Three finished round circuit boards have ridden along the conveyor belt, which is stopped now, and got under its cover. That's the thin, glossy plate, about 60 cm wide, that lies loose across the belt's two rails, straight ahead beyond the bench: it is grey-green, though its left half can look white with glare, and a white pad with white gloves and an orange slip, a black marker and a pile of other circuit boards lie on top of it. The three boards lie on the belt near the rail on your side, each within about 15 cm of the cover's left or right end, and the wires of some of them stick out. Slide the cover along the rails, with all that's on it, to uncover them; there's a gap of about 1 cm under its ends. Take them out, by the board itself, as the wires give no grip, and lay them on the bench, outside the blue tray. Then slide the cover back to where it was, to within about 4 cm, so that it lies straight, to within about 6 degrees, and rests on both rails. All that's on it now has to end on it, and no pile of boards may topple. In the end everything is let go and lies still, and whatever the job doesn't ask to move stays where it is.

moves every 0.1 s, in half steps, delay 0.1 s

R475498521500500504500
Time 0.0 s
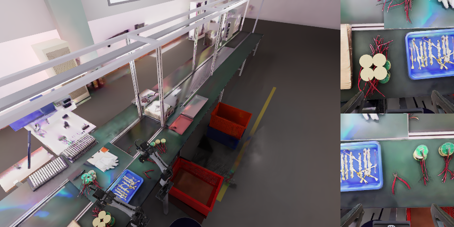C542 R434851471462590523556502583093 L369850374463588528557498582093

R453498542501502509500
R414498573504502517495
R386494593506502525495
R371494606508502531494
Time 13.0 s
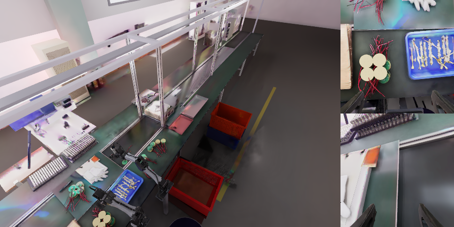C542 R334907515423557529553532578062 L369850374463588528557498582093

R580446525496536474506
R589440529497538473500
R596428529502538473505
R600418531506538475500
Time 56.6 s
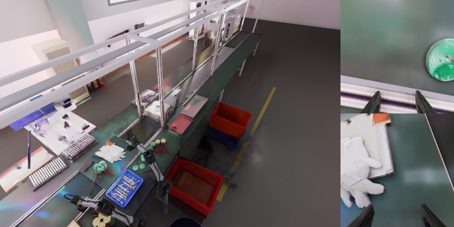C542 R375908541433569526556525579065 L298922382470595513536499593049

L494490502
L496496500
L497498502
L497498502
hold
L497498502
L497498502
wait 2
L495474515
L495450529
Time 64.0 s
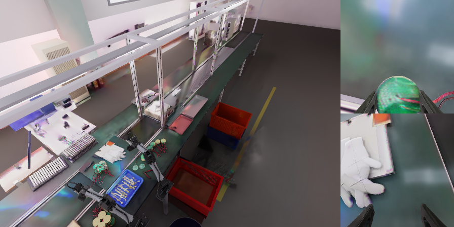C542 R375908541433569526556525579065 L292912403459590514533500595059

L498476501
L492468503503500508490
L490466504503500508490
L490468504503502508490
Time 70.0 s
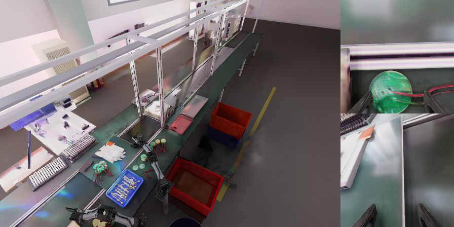C542 R379923565415546525542534584058 L305922361463589526556499583071

R503516493
R501516494
R502514496
R502514496
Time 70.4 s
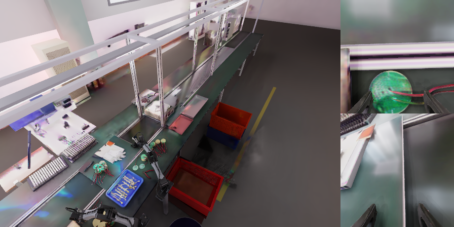C542 R379923565415546524542534584058 L305922361463589526556499583071

R501512497
R501512497
R493502493499500498500 L496474500
R483492487 L494450502
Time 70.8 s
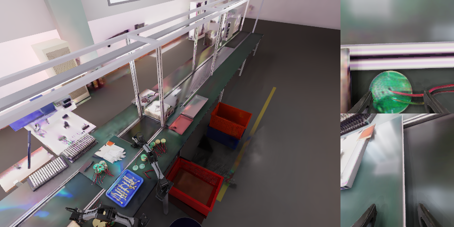C542 R379923565415546524542534584058 L305922361463589526556499583071

R475494483 L494416502
R466494476 L497394502
R457490470500500500500 L507394500
R454484468501498502500 L514398500
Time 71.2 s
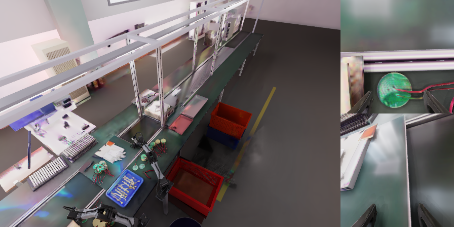C542 R376923563414545524541533585058 L302913362463589526556499583071

R447476453498490504500 L519422500
R430468431494480509500 L516444499
R400436398496464517500 L514462500
R370404367500450526500 L509468499
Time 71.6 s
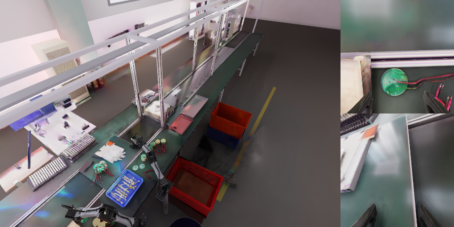C542 R376923563414545524542533585058 L304907362464590526556498583071

R348366336504434536500 L504466500
R328332304509420544500 L503464501
R323328292508420542500 L500464500
R313322273508414542500 L498470501
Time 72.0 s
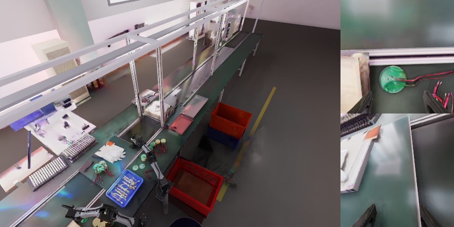C542 R375923562414545523540534585059 L305905361464590526556498583072

R305322256506414539500 L496482500
R297322240504412536500
R289322227503412534500 L500508500
R286322219500410533500 L501508502
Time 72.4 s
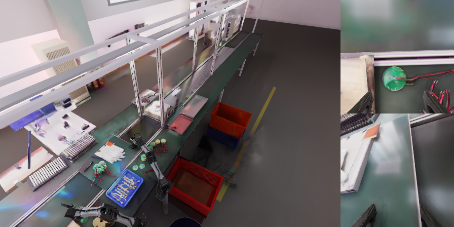C542 R372923559415548521541535584059 L304902361462589526556500583072

R292322217502412537500 L501508502
R303318223503414538500 L500508500
R321320232506420543500 L500508500
R340320248508424547500 L500508500
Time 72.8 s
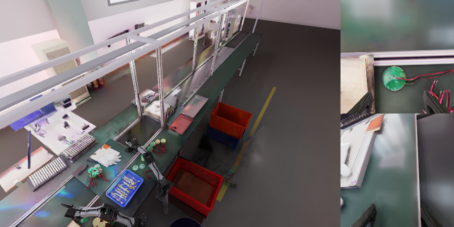C542 R362923543416553512535538585059 L304902361462589526556500583072

R357318264512430549500 L500508500
R365318276512434549500 L500508500
R367318279513434551500 L500508500
R366318277513436551500 L500508500
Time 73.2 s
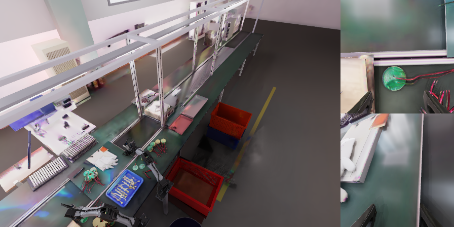C542 R359923532415553509533539586059 L304902361462589526556500583072

R368318285513436551500 L500508500
R372316290513436551500 L500508500
R388306358524450549500 L500506500
R409298423534466550500 L500506500
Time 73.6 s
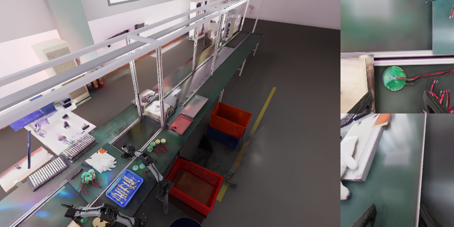C542 R356923524415553509533539586059 L304902361462589526556500583072

R435308484540484544500 L501506502
R458320531544502536500 L501506502
R486326575548516531500 L500506500
R514332619554532525500 L500506500
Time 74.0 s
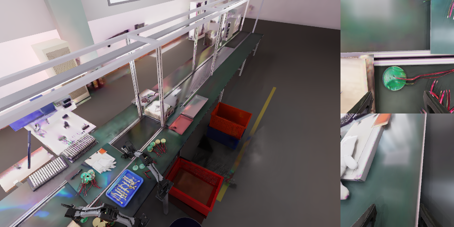C542 R356923525416553510534538586058 L304902361462589526556500583072

R518328607547526525500 L500506500
R515328583537516524500
R517296572537508529500
R520266565539504532500
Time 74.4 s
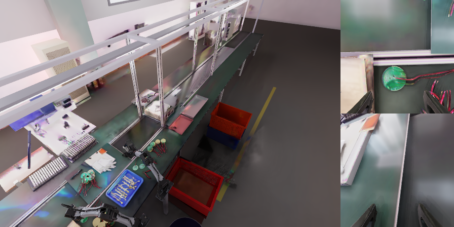C542 R361923531418555519542535584058 L304903361463589526556499583072

R541258564536504531515
R564266564532504532515
R573310551523502526515
R567356535517502520507
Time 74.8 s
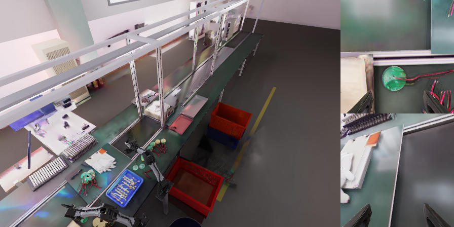C542 R370907538417550522543535583076 L304903361463589526556499583072

R541404519513500513500
R521432508511500507500
R501416509518498510500
R494400516524498516500
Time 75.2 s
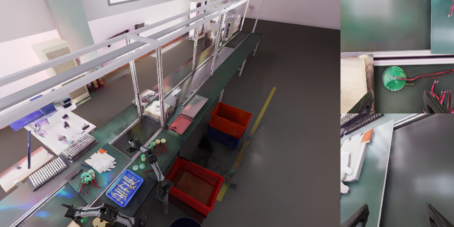C542 R377911537419556519547541578079 L304903361462589526556500583072

R491392523528498518500
R487388525531498518500
R487388525532498520500
R487386527532498520500
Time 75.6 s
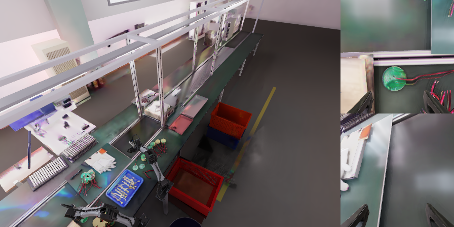C542 R378912537420557518547541578079 L304903361462589526556500583072

R486386526532498520500
R487392525529498520500
R491412523524498516500
R494446516516500511500
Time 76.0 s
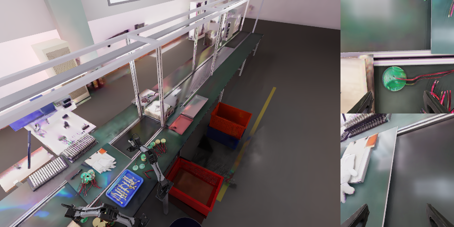C542 R376900539416549523543536583079 L304903361462589526556500583072

R495482510508500505500
R497502507
R500508504
R499508503
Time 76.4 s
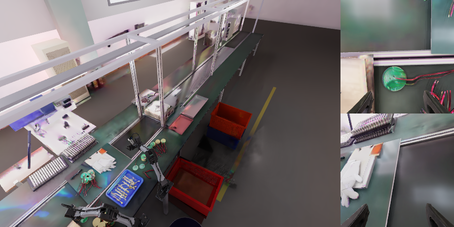C542 R375896539415546524542534584079 L304903361462589526556500583072

R499508503
R499508503
R499510503
R500512500
R500516500
R502516499
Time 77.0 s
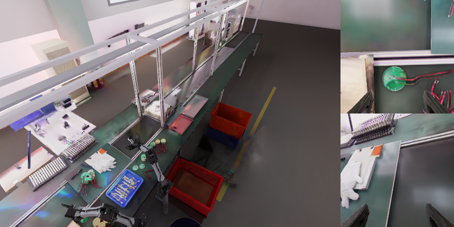C542 R375896540414546524542533584079 L304903361462589526556500583072

R503516501
R502514499
R502514499
R502510499
R502506499
R502504499
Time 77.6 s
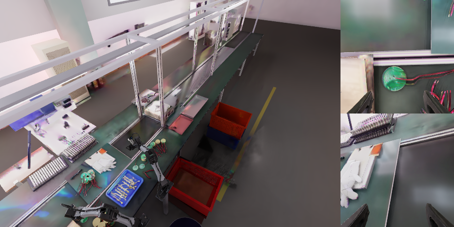C542 R375897540415546524542534584079 L304903361462589526556500583072

hold
hold
hold
hold
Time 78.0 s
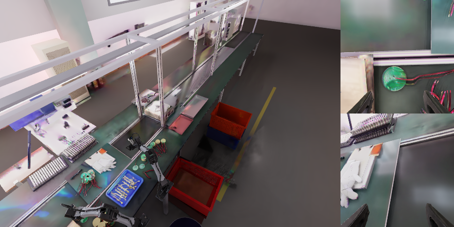C542 R375897540415546524542534584079 L304903361462589526556500583072

hold
hold
hold
hold
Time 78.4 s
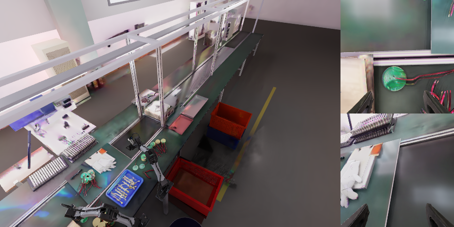C542 R375897540415546524542534584079 L304903361462589526556500583072

hold
hold
hold
hold
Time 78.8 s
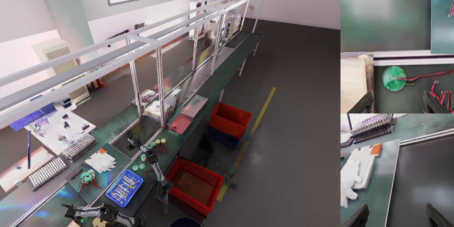C542 R375897540415546524542534584079 L304903361462589526556500583072

done
